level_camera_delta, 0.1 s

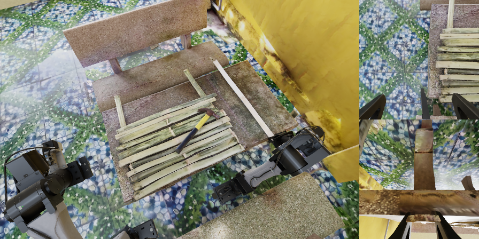R 497 908 347, -19 86 48, -91 3 -41, 33. L -357 623 124, -20 87 45, 91 -1 42, 92. Camera 927, 0 89 45, 100 0 0

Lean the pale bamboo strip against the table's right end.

R494501497498500503467 L500500500
